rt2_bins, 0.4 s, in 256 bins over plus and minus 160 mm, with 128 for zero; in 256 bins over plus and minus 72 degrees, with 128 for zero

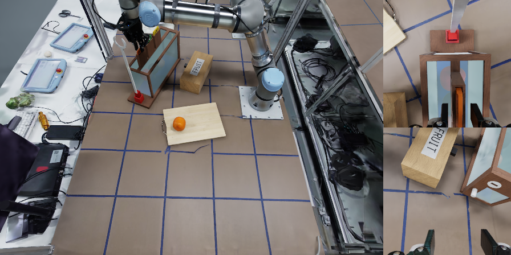R 395 -147 320, 23 42 -88, 97 0 25, 58. L 712 292 323, 0 1 -100, 93 -37 0, 29. Camera 457 1128 1017, -2 -49 -87, -100 -2 4

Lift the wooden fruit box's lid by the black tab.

0 123 116 120 129 142 106 86 114 129 154 128 128 135 143
